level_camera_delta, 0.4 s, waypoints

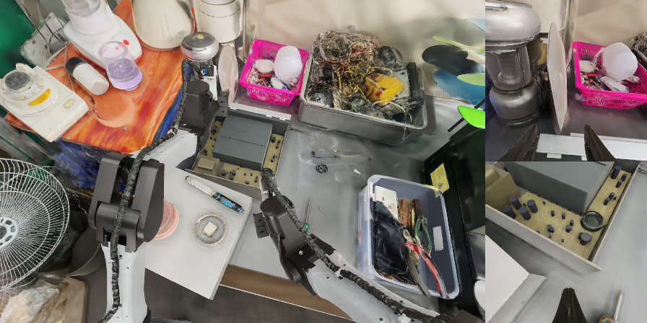R 67 638 236, -18 67 72, 97 -1 26, 2. L -69 555 576, 25 29 92, 97 -12 -22, 47. Camera 699, 0 86 51, 100 -1 0

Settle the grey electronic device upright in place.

R504495522500499501500 L500513515499500500501
